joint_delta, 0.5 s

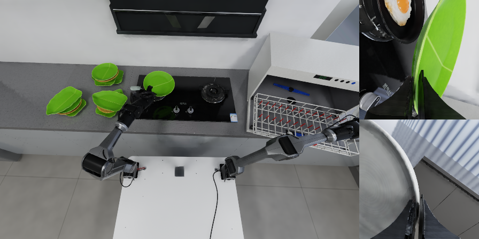R joints -78 118 -126 -6 25 -23, 119 -898 284, 15 -97 -20, -83 -23 50, 3. L joints -21 70 -58 -5 22 -82, 358 156 182, 82 -31 -48, 41 -27 87, 6. Camera -177 6 865, 48 0 -88, 1 -100 1

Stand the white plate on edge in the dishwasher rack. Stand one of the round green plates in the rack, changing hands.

R526494532355475570497 L480506492502502501494
